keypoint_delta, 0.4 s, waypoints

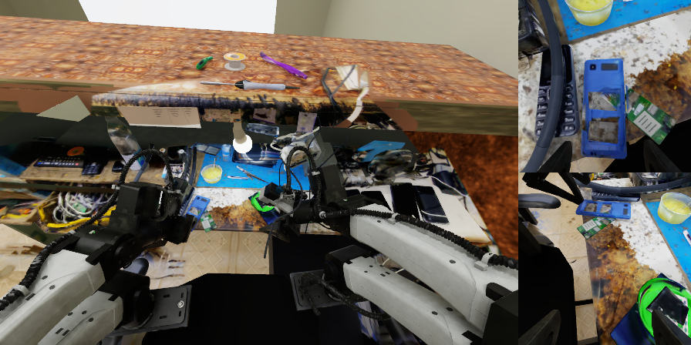R 46 481 264, -80 58 19, 20 -4 98, 78. L -182 503 263, 21 76 61, 95 0 -32, 60. Camera 553, 4 75 66, 100 -5 0

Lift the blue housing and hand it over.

R502509492500493482494501492 L498507498493502501501501497
